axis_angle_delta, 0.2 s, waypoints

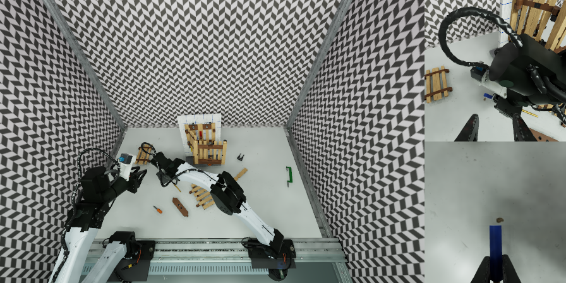R 336 196 67, 38 38 -84, 68 -73 -3, 11. L 245 239 269, 82 -36 -45, -41 -91 0, 32. Camera -113 -59 887, 63 1 -77, 0 -100 -1

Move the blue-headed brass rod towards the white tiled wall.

right position: 0.3 -0.1 -1.9; rotation: -0.87 -0.20 0.46 0.9; gripper: 0.0
left position: 0.0 -0.1 0.0; rotation: 0.04 0.83 0.55 0.1; gripper: 3.1
